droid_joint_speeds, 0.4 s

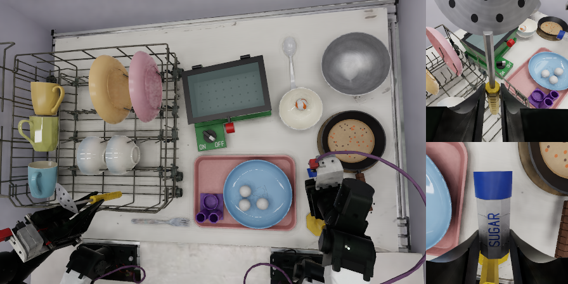R joints -15 61 37 -42 -12 -25, 212 -339 90, 45 10 -89, 21 -98 0, 34. L joints -18 34 47 -21 27 4, 215 157 331, 70 -70 -13, -71 -71 -1, 16. Camera 288 -206 876, 8 19 -98, 0 -98 -19

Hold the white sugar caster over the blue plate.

[0.01, -0.02, 0.06, -0.03, 0.03, 0.12, 1.00, -0.18, 0.03, -0.02, 0.06, -0.15, -0.03, 1.00]
